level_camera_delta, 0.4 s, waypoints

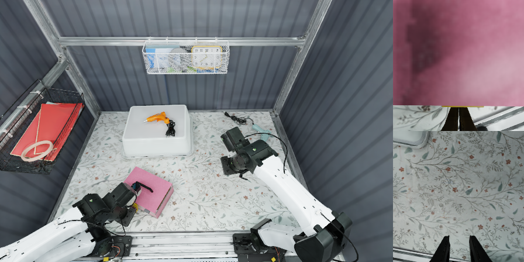R 131 664 368, -8 93 37, 98 0 21, 22. L -284 818 237, 10 97 24, 90 1 -44, 0. Camera 867, -1 77 64, 100 1 0

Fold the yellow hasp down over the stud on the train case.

R500500500500500500499 L510504516502499498500
